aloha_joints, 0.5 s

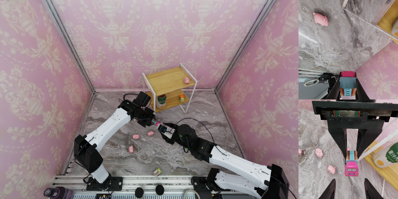R joints 53 62 43 -4 8 -27, 243 -30 231, 66 63 -41, 74 -48 47, 47. L joints -36 96 93 -60 21 -92, 290 24 222, 14 -53 -83, 74 -50 44, 24. Camera -101 42 906, 63 1 -77, 0 -100 -1
[-0.623, 1.681, 1.620, -1.042, 0.362, -1.599, 0.25, 0.927, 1.084, 0.743, -0.078, 0.143, -0.479, 0.50]

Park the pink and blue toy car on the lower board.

[-0.623, 1.681, 1.620, -1.043, 0.361, -1.599, 0.00, 0.900, 1.219, 0.770, 0.049, 0.106, -0.487, 0.51]
